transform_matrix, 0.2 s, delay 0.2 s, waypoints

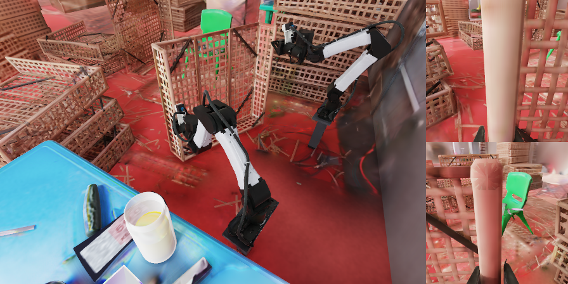R 383 -377 300, 94 -33 -2, -33 -94 0, 17. L 566 215 69, 95 -32 -2, -32 -95 1, 17. Camera -121 790 738, 45 -57 -69, -78 -62 0
right matrix: 0.019 -0.328 0.945 0.383 -0.010 -0.945 -0.328 -0.377 1.000 -0.003 -0.021 0.300; gripper: 0.017
left matrix: 0.021 -0.325 0.946 0.566 0.001 -0.946 -0.325 0.215 1.000 0.007 -0.019 0.069; gripper: 0.017

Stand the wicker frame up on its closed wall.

right matrix: 0.099 -0.313 0.945 0.325 0.021 -0.948 -0.316 -0.358 0.995 0.051 -0.087 0.285; gripper: 0.000
left matrix: 0.111 -0.315 0.942 0.523 -0.027 -0.949 -0.314 0.232 0.994 0.009 -0.113 0.043; gripper: 0.000
